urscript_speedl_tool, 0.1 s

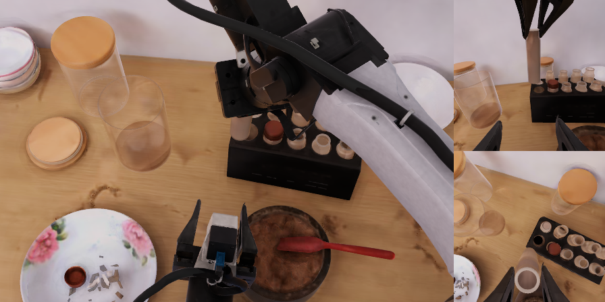R 25 556 396, -17 85 49, 97 5 25, 27. L -8 642 261, 12 -1 99, 99 10 -12, 54. Camera 799, 0 88 48, 100 0 0

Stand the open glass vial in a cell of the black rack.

speedl(in_tool([0.030, 0.063, 0.050, 0.10, 0.11, -0.39]), a=5) # right
rq_move(227) # right
speedl(in_tool([0.000, 0.000, 0.000, 0.00, 0.00, 0.00]), a=5) # left
rq_move(105) # left
